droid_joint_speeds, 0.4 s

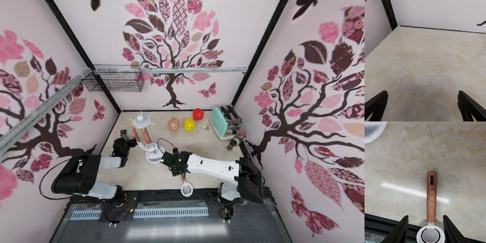R joints 66 87 63 -57 9 49, 141 -49 96, 20 7 -98, 29 -96 -1, 48. L joints -1 91 21 48 -9 -3, 387 335 84, 91 17 -37, 18 -98 -2, 95. Camera -58 -59 799, 64 -2 -77, -2 -100 0

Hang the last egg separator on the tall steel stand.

[0.01, 0.01, 0.01, -0.02, 0.02, 0.01, 0.49, 0.00, 0.00, 0.00, 0.00, 0.00, 0.00, 0.00]
